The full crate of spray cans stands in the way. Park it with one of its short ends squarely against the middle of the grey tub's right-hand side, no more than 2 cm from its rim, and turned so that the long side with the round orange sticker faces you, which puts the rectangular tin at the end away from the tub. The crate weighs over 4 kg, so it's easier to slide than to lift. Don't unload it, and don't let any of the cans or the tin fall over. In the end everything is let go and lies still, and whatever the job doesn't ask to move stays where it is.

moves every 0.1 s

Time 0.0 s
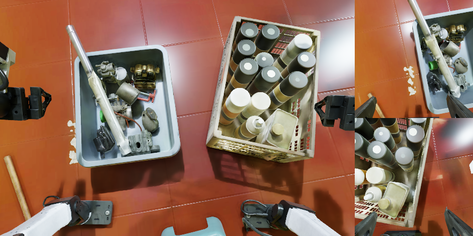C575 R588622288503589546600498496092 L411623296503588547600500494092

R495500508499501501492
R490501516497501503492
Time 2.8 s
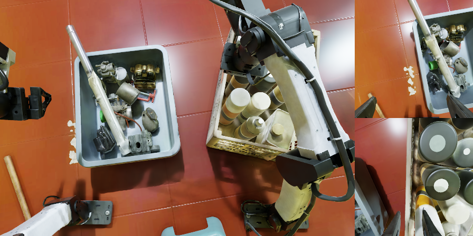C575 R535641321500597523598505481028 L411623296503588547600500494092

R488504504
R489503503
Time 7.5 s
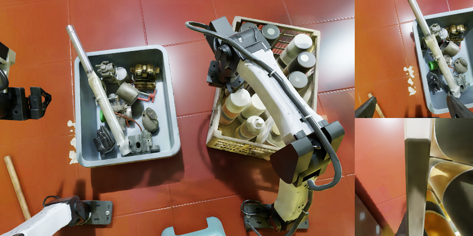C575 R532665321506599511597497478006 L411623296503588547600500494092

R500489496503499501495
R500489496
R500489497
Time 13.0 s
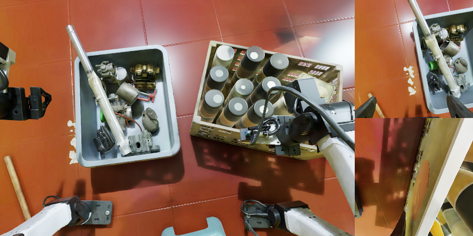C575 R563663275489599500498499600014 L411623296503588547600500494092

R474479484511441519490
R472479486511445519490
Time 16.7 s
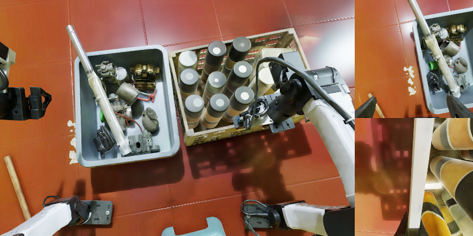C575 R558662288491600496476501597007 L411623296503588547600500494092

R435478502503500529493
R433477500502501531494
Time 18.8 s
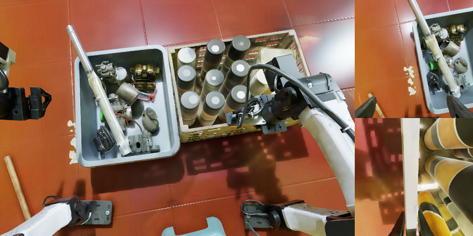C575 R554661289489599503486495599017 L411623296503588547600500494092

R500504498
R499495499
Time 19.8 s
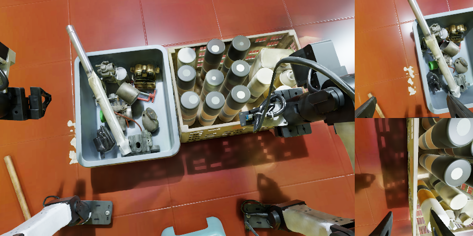C575 R555635284487598515486483598056 L411623296503588547600500494092

R506467479513503505524
R504481485508503504529
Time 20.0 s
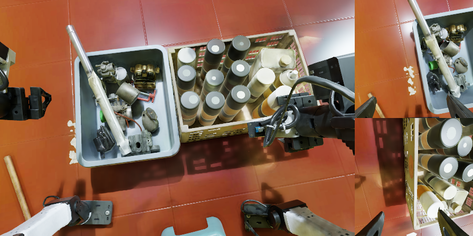C575 R556628280485596525486473595077 L411623296503588547600500494092

R503493491502503503519
R501501495498502502509
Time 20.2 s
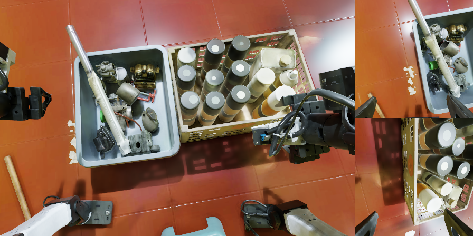C575 R557626278484594529487469594090 L411623296503588547600500494092

R500506498496502501500
R500507499495502501500
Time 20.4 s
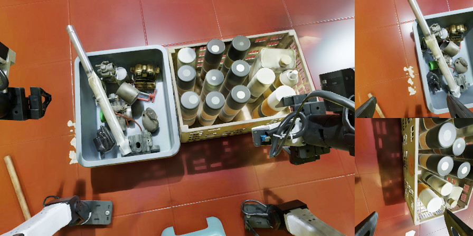C575 R557626278484594529487469594091 L411623296503588547600500494092

R500506499496502501500
R500506500496502501500
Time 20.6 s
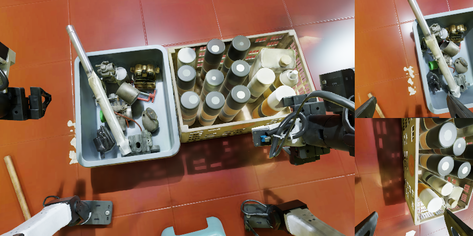C575 R557626277484594529487469594091 L411623296503588547600500494092

R500506500496502501500
R500506501496502501500
R500506501496502501500
R500505501496502501500
R500505501496502501500
R500505501496502501500
R500505501496502501500
R500505501496502501500
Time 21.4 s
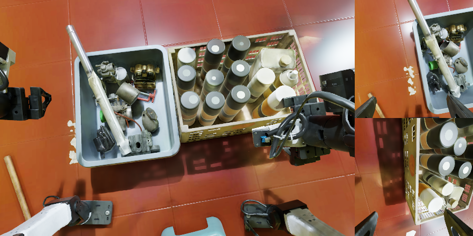C575 R557626277484595528487469594091 L411623296503588547600500494092

R499505501496502501500
R498505502497502501500
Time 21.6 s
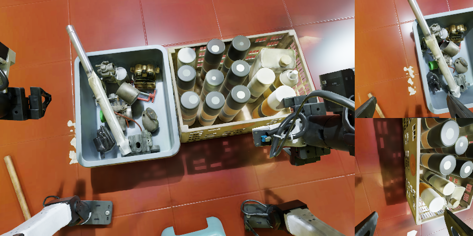C575 R557627277484595528488470595091 L411623296503588547600500494092

R498504502498501501500
R498503501
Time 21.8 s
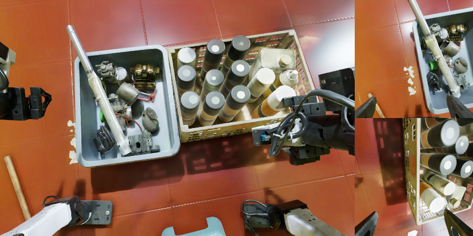C575 R557627277484595527488471595091 L411623296503588547600500494092

R498503501
R498503501
R498503501
R498502502
R498502502
R498502502
R498502502
R498502502
R498502502
R498501501
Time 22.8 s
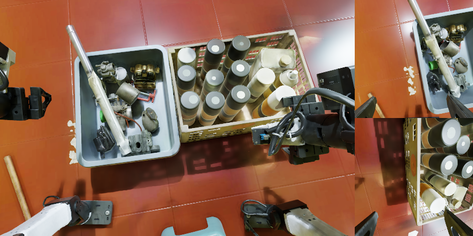C575 R557628277485595526488472595091 L411623296503588547600500494092

hold
hold
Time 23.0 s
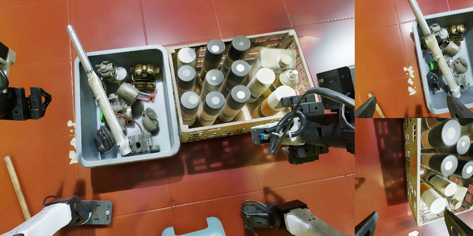C575 R557628277484595526489472595091 L411623296503588547600500494092

hold
hold
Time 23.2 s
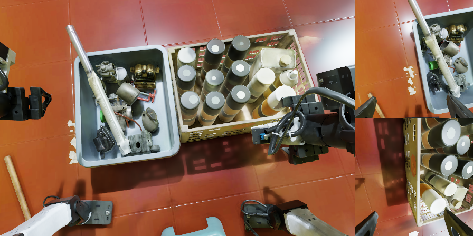C575 R557628277484595526489472595091 L411623296503588547600500494092

hold
hold
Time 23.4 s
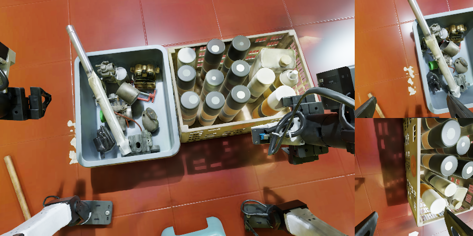C575 R557628277484595526489472595091 L411623296503588547600500494092

hold
hold
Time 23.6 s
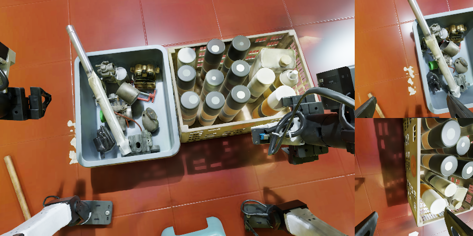C575 R557628277484595526489472595091 L411623296503588547600500494092

hold
hold
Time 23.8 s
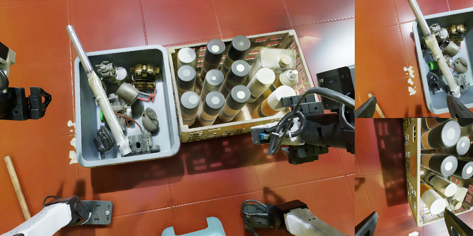C575 R557628277484595526489472595091 L411623296503588547600500494092

hold
hold
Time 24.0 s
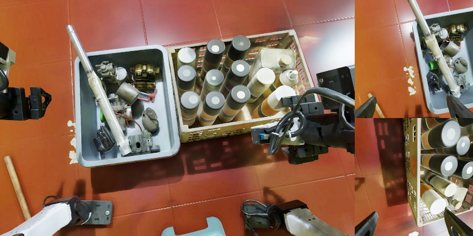C575 R557628277484595526489472595091 L411623296503588547600500494092

done
